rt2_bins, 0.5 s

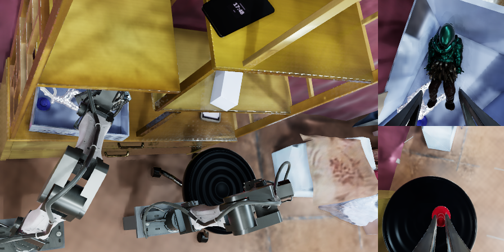R 60 -546 28, 9 -49 -87, -98 -17 -1, 13. L 365 27 47, 39 -19 -90, -86 -42 -28, 63. Camera 4 344 1217, 22 -47 -85, -11 -88 46

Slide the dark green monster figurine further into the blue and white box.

0 169 214 144 169 142 119 234 124 131 177 127 126 125 83
